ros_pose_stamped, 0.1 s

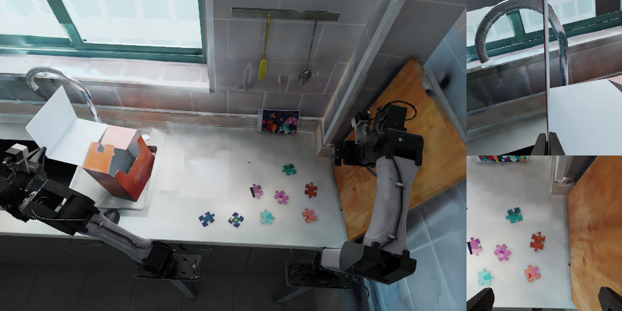R 275 -293 304, 46 1 -89, 0 -100 -2, 92. L 303 689 211, 98 -17 2, -17 -96 -21, 4. Camera -171 42 967, 54 1 -84, 5 -100 2
right_pose: {position: {x: 0.2753, y: -0.2928, z: 0.3037}, orientation: {x: -0.972, y: 0.001, z: -0.235, w: 0.008}}
right_gripper: {position: 0.0920}
left_pose: {position: {x: 0.3029, y: 0.6886, z: 0.2110}, orientation: {x: -0.688, y: 0.135, z: -0.713, w: 0.013}}
left_gripper: {position: 0.0038}

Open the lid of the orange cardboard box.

left_pose: {position: {x: 0.2974, y: 0.6601, z: 0.2557}, orientation: {x: -0.666, y: 0.224, z: -0.705, w: 0.097}}
left_gripper: {position: 0.0028}
